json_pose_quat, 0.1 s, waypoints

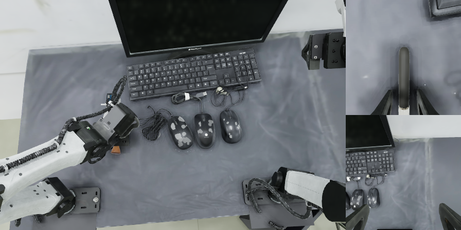R 280 -354 309, 49 -1 -87, 1 -100 1, 94. L 205 159 16, 39 -3 -92, -7 -100 1, 34. Camera -16 -2 821, 31 -1 -95, -5 -100 0
{"right": {"position": [0.280, -0.354, 0.309], "rotation": [0.005, 0.967, 0.009, 0.255], "gripper": 0.094}, "left": {"position": [0.205, 0.159, 0.016], "rotation": [0.010, 0.979, -0.032, 0.201], "gripper": 0.034}}

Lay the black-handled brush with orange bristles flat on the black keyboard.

{"left": {"rotation": [0.008, 0.979, -0.032, 0.199], "gripper": 0.002}}
